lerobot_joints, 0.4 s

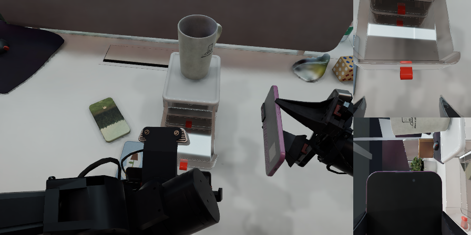R joints -6 79 39 42 -68 91, 352 -183 249, 48 88 0, -1 1 -100, 70. L joints -68 94 77 -42 -37 -60, 255 -23 167, 68 -15 -72, -1 -98 19, 64. Camera 74 -48 601, 58 8 -81, 14 -99 0
{"right_j1.pos": -6.4, "right_j2.pos": 79.3, "right_j3.pos": 39.2, "right_j4.pos": 41.7, "right_j5.pos": -68.1, "right_j6.pos": 91.1, "right_grip.pos": 80, "left_j1.pos": -67.8, "left_j2.pos": 94.4, "left_j3.pos": 77.0, "left_j4.pos": -42.0, "left_j5.pos": -37.0, "left_j6.pos": -60.1, "left_grip.pos": 73}

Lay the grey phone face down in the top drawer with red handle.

{"right_j1.pos": -6.4, "right_j2.pos": 79.3, "right_j3.pos": 39.2, "right_j4.pos": 41.7, "right_j5.pos": -68.1, "right_j6.pos": 91.1, "right_grip.pos": 57, "left_j1.pos": -64.0, "left_j2.pos": 80.3, "left_j3.pos": 62.8, "left_j4.pos": -25.3, "left_j5.pos": -24.6, "left_j6.pos": -61.1, "left_grip.pos": 100}
